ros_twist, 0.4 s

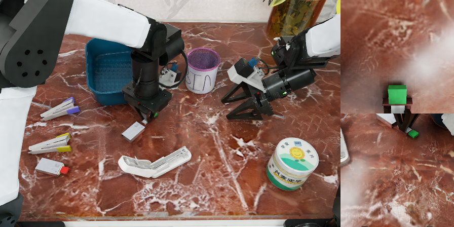R 300 -136 49, -9 84 -53, 100 9 -1, 50. L 297 63 16, -2 1 -100, -64 -77 1, 11. Camera -164 24 571, 65 -2 -76, -1 -100 2

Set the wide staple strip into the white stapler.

right_twist: {linear: {x: 0.000, y: 0.000, z: 0.000}, angular: {x: 0.00, y: 0.00, z: 0.00}}
right_gripper: {position: 0.049}
left_twist: {linear: {x: 0.000, y: 0.000, z: 0.000}, angular: {x: 0.00, y: 0.00, z: 0.00}}
left_gripper: {position: 0.000}
